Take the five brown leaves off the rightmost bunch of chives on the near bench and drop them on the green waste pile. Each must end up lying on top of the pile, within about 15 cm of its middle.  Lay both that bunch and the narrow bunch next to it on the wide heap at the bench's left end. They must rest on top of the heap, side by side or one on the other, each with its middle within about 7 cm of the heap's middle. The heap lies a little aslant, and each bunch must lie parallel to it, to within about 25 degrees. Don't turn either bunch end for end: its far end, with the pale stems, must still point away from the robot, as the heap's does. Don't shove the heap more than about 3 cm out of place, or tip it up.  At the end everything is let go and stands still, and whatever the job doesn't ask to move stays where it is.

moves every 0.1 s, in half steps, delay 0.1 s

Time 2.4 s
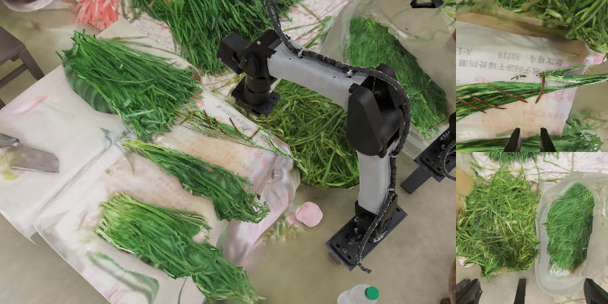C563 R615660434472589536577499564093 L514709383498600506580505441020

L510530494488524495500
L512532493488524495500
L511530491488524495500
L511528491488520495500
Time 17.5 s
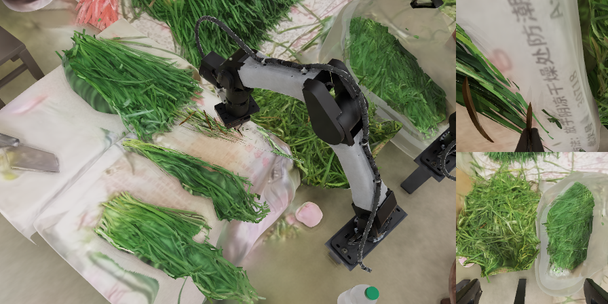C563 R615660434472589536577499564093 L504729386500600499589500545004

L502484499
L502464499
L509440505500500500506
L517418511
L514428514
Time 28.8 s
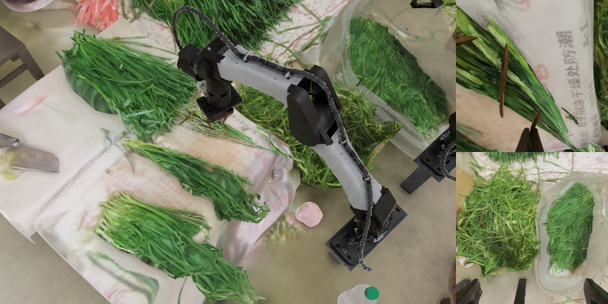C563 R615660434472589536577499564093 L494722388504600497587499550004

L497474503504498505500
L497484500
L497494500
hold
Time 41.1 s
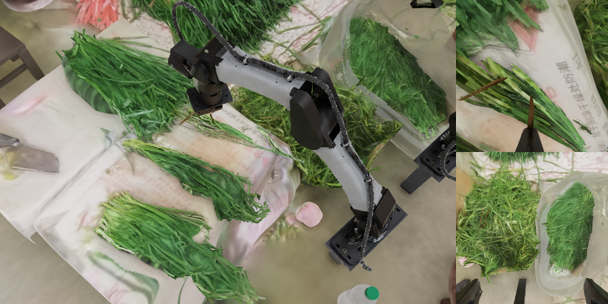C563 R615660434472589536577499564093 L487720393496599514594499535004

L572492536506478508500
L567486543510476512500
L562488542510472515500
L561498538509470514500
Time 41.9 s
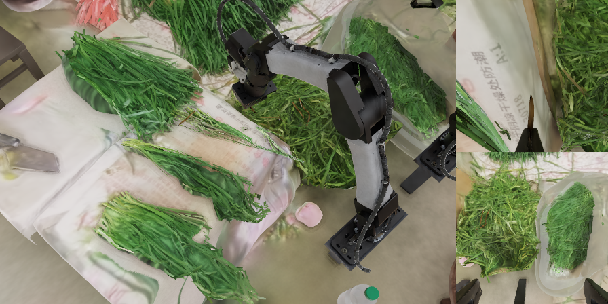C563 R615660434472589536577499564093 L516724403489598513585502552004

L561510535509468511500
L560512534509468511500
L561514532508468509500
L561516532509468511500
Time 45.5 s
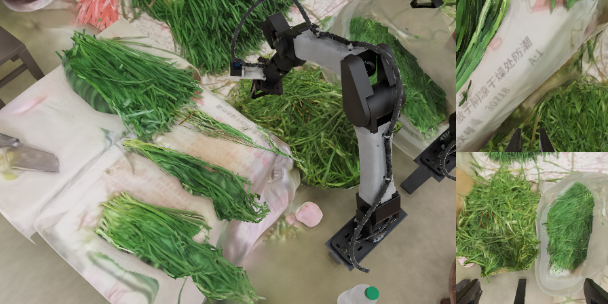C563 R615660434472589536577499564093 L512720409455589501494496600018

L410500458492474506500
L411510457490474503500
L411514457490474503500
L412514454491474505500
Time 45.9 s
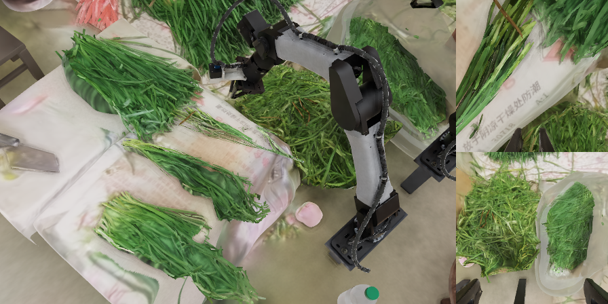C563 R615660434472589536577499564093 L497718405452588497481494598018

L413516453491474505500
L412520454491474505500
L414528457493474504500
L423534458491476502500
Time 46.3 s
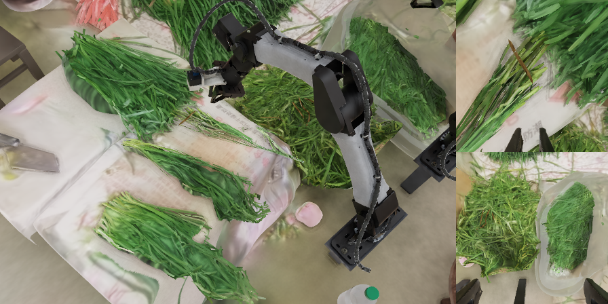C563 R615660434472589536577499564093 L483717401450586492469491595018

L442536462490482501500
L456540466490484501500
L466542471490486501500
L468542475491486502500
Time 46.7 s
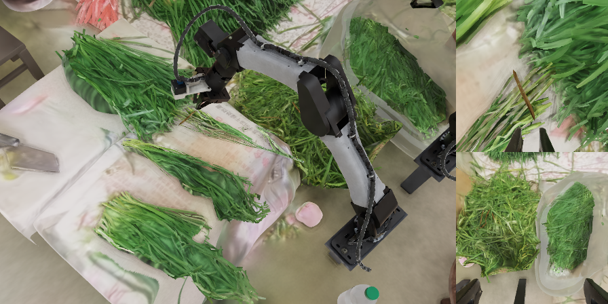C563 R615660434472589536577499564093 L476720398450586488462490592018

L469540476491486502500
L472536476493488501500
L476534478493490501500
L482536479493492501500
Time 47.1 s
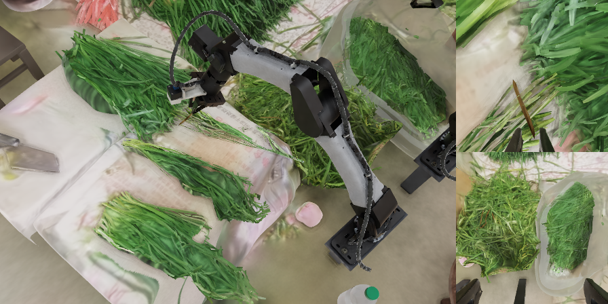C563 R615660434472589536577499564093 L473723397451586486458490590018

L485538482492494499500
L486542483490496501500
L486544483490496501500
L486536483491496502500
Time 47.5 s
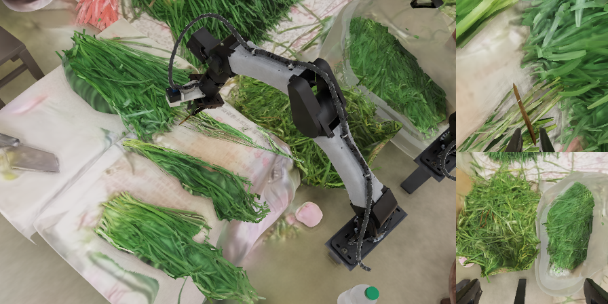C563 R615660434472589536577499564093 L472724397451586486457490590018

L487532482492496499500
L490532479492496499500
L490532479490496498500
L492532478490496498500
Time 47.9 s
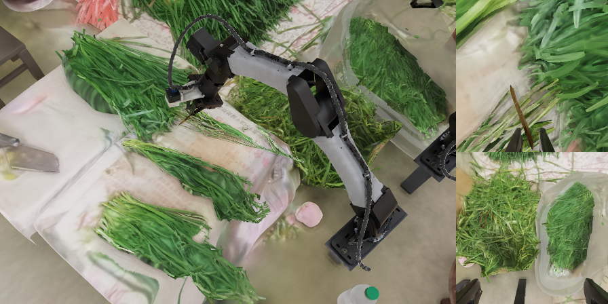C563 R615660434472589536577499564093 L472725397450586487457489590018

L493532480490496498500
L493526482492498499500
L495514488493498501500
L497510490
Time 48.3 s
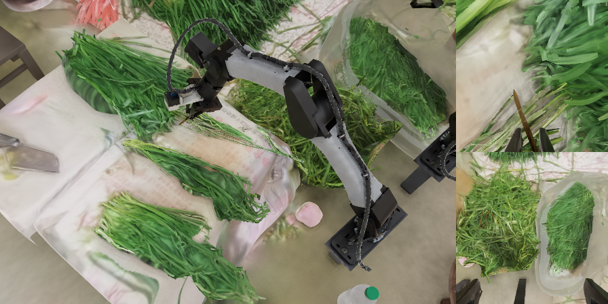C563 R615660434472589536577499564093 L471727396451586484456492590018

L498510491
L499508493
L500506494
L500506494
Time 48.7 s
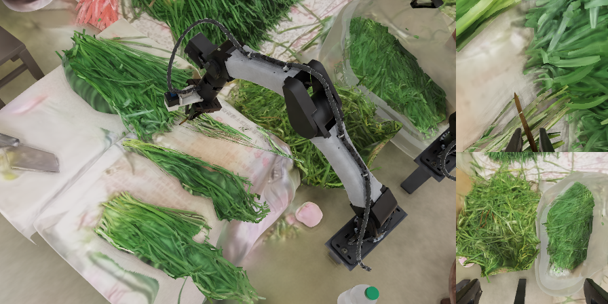C563 R615660434472589536577499564093 L471728395450585483456492590018

L502504496
L502504496
L502504496
L502502496
hold
L502506499
L500512497
L500512497502500499495
L503510497500500497495
L503510497500500497493
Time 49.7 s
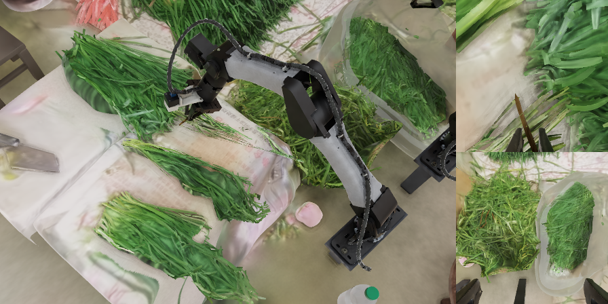C563 R615660434472589536577499564093 L470728395450585482456493589014

L504512499500500497494
L504510499500502497495
L506512500502502496495
L507512502502502496495
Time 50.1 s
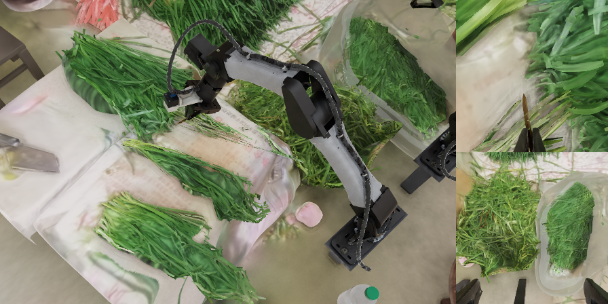C563 R615660434472589536577499564093 L470728394449584481455493589004

L507510502
L507488502
L507468502
L515442508502502496506
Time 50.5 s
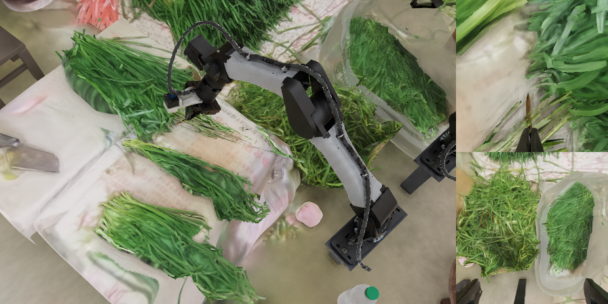C563 R615660434472589536577499564093 L470729394449584481455493589004

L523420512
L522426513
L515438518505502503500
L511448522507502505500
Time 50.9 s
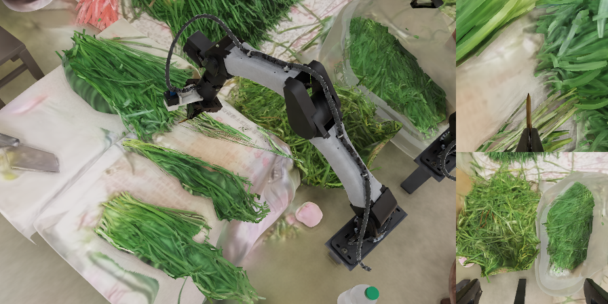C563 R615660434472589536577499564093 L472725392454586478455499589004

L506448526509502508500
L502446527512502508500
L499446530513502510500
L496448527512502511500
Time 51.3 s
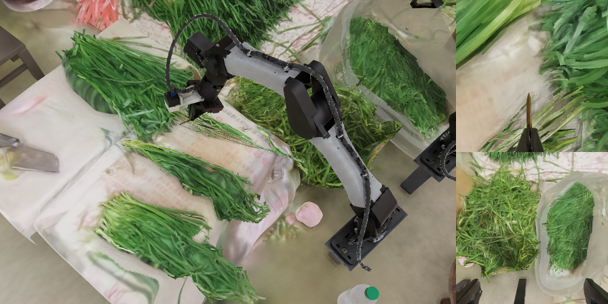C563 R615660434472589536577499564093 L472725392455586478454499589004

L498454523511502509500
L499462514508502506500
L498470507507500505500
L496482501
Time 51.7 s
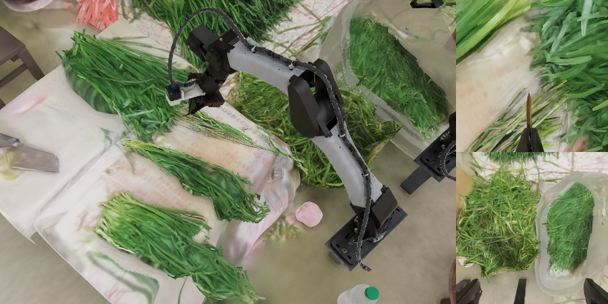C563 R615660434472589536577499564093 L473720395452585481456494589004

L497496500
L499504498
L499506498
L502508499
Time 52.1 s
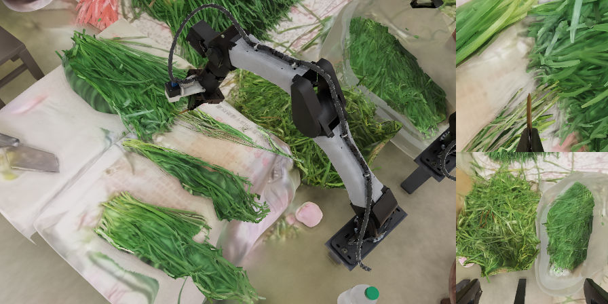C563 R615660434472589536577499564093 L473718395451585482456493589004

L502508499
L502508499
L502508499
L502508499
L502508499
L502506499
L522506508499504498500
L541508515497506497500
L563506523497508497500
L578494537500510500500
L582484541505508503500
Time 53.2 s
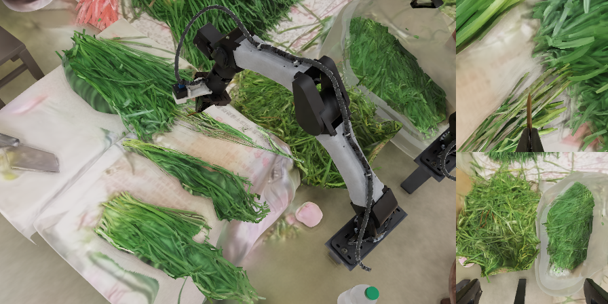C563 R615660434472589536577499564093 L481722397454587481459498591004

L577482539505506503500
L575490534505504503500
L573498530503504503500
L577504527501504502500
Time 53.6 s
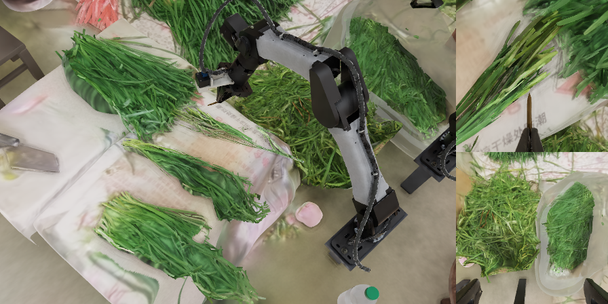C563 R615660434472589536577499564093 L495722404453587485464497593004

L576502528501504502500
L576502528503504503500
L576502528503504503500
L574504526503504503500
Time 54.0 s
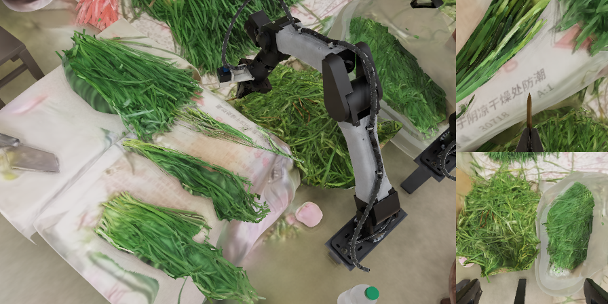C563 R615660434472589536577499564093 L509725410453588487469497595004

L574506526501504502500
L575508524501504502500
L575508524500504503500
L576514522498504501500
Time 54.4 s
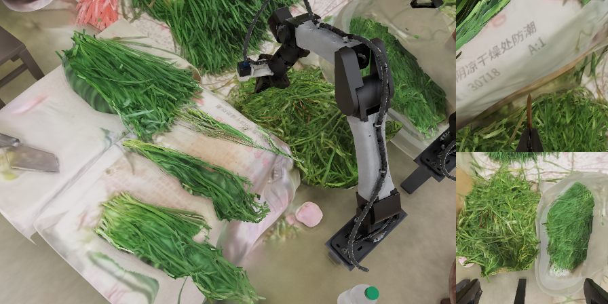C563 R615660434472589536577499564093 L522727416453588490474497596004

L576516522498504501500
L575524518494504500500
L575532515493504498500
L576540512490504498500
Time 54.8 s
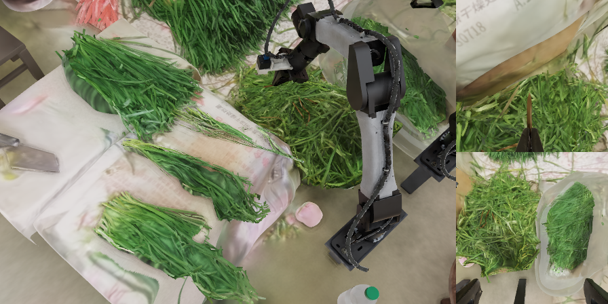C563 R615660434472589536577499564093 L535727422453588496479493597004

L575548515490504498500
L578550518490504498500
L576548519490504498500
L576546519492504496500
